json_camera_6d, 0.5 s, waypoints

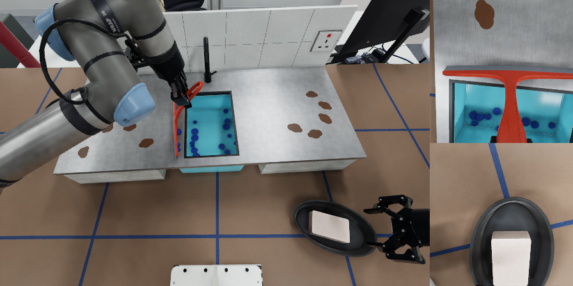R 405 223 525, -34 37 86, -27 84 -47, 80. L -79 -125 573, 24 46 85, -12 -86 50, 35. Camera 700, -1 -49 -87
{"right": {"position": [0.405, 0.223, 0.525], "rotation": [0.899, 0.394, 0.190, -0.269, 0.841, -0.469], "gripper": 0.080}, "left": {"position": [-0.079, -0.125, 0.573], "rotation": [-0.964, 0.222, 0.147, -0.122, -0.857, 0.500], "gripper": 0.035}}

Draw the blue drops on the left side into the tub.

{"right": {"position": [0.416, 0.229, 0.529], "rotation": [0.906, 0.386, 0.175, -0.269, 0.843, -0.465], "gripper": 0.081}, "left": {"position": [-0.039, -0.130, 0.576], "rotation": [-0.966, 0.209, 0.155, -0.105, -0.859, 0.500], "gripper": 0.000}}
